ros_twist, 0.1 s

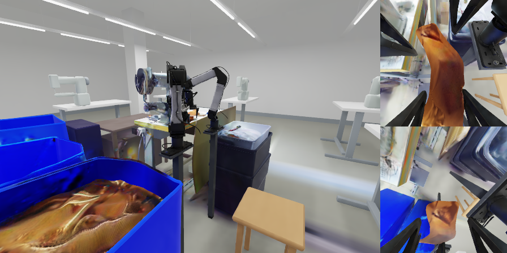R 176 -172 104, -6 -4 -100, -88 -47 7, 88. L 160 -68 85, -1 -69 -72, -100 0 1, 65. Camera -524 910 369, 53 -81 -26, -84 -55 0

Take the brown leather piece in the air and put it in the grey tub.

right_twist: {linear: {x: 0.000, y: 0.003, z: 0.000}, angular: {x: 0.00, y: 0.00, z: 0.00}}
right_gripper: {position: 0.088}
left_twist: {linear: {x: 0.000, y: 0.000, z: 0.000}, angular: {x: 0.00, y: 0.00, z: 0.00}}
left_gripper: {position: 0.027}
